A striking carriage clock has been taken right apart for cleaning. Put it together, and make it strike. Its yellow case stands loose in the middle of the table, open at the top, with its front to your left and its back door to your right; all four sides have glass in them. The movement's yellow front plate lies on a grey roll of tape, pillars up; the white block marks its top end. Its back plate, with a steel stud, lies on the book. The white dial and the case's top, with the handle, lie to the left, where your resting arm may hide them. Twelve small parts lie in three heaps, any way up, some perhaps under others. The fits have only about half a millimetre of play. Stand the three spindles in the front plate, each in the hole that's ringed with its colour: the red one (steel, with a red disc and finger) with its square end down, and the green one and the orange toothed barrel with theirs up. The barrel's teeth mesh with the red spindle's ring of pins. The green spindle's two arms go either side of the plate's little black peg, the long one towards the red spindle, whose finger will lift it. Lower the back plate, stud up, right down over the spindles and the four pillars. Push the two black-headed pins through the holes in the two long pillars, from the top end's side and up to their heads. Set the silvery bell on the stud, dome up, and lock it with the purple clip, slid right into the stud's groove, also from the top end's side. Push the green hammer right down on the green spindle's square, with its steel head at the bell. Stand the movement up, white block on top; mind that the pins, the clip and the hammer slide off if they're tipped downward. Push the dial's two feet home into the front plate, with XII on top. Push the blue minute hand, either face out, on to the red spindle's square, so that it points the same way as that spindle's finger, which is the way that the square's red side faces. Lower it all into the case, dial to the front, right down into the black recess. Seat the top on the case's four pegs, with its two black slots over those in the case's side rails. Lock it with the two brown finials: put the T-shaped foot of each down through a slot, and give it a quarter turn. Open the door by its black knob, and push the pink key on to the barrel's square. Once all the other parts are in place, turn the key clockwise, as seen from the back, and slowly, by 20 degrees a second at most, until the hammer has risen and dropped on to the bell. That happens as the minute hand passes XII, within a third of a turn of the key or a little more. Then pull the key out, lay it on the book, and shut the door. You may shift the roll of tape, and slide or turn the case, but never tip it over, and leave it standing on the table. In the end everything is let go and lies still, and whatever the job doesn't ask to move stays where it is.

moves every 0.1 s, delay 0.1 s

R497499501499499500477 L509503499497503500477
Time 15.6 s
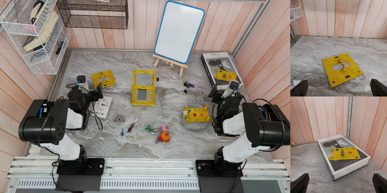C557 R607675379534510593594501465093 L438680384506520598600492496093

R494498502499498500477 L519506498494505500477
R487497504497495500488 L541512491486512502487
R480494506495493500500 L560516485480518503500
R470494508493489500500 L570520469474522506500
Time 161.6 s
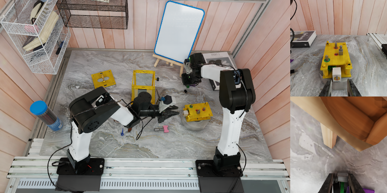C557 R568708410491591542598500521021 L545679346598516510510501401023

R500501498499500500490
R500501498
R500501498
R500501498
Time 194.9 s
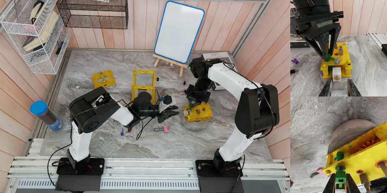C557 R564685356493599488589501454013 L545679346598516510510501401023

hold
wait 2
R500502500
R500504500
R500506500
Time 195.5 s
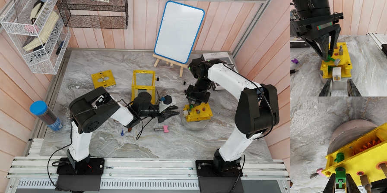C557 R564686356493599488589501454013 L545679346598516510510501401023

R500507500
R500505501
R500503500
R500503500
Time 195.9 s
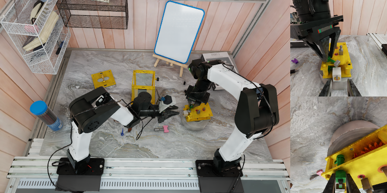C557 R564687356493599489589502454013 L545679346598516510510501401023

R500503500
R500503500
R500503500
R500503500
R500503500
R500503500
R500503500
R500503500
R500503500
R500503500
R500502500
R500500500
R500501500499500500514
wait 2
R501500499500500499489
R500500499499500500489
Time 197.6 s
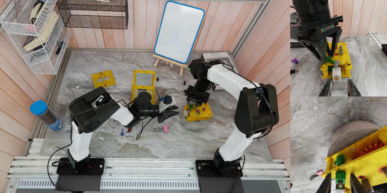C557 R564687356493599489589501454023 L545679346598516510510501401023

R499500500500500500494
hold
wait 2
R500500500500501501506
R500500500500501501506
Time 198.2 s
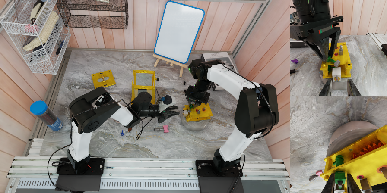C557 R564687356493599489589501454018 L545679346598516510510501401023

hold
hold
hold
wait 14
R501496499 L491501499498497502540
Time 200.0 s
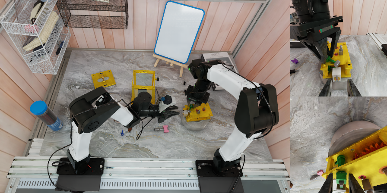C557 R563687356492599489589502454021 L545679346598516510510501401023

R502493499 L483503499497494503540
R502482501 L460507495492486508527
R503472502 L441506495489479512508
R497462501504494508500 L423506497486472515500
